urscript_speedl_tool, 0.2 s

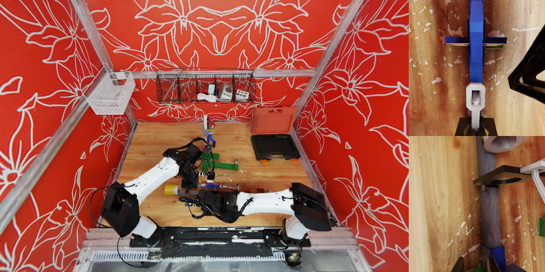R -16 809 283, -41 80 43, 9 -44 90, 20. L -54 765 342, 25 97 -2, -4 -1 -100, 5. Camera 881, -1 76 65, 100 1 0

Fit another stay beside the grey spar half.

speedl(in_tool([0.000, 0.000, 0.000, 0.00, 0.00, 0.00]), a=5) # right
rq_move(201) # right
speedl(in_tool([-0.002, 0.002, 0.002, 0.00, 0.00, 0.00]), a=5) # left
rq_move(255) # left
